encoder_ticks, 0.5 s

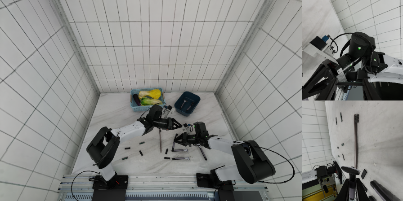R joints 22 82 26 3 -52 41, 229 -101 71, 14 86 -49, -3 -49 -87, 11. L joints -43 99 64 9 45 -47, 261 -102 210, -2 -95 -31, -41 -28 87, 38. Camera -118 61 892, 65 0 -76, 0 -100 -1
2297,2984,2341,2085,1457,2510,11,1558,3171,2772,2148,2560,1514,38

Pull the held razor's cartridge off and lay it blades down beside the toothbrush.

2288,2995,2418,1904,1539,2694,0,1541,3246,2859,1932,2479,1365,0
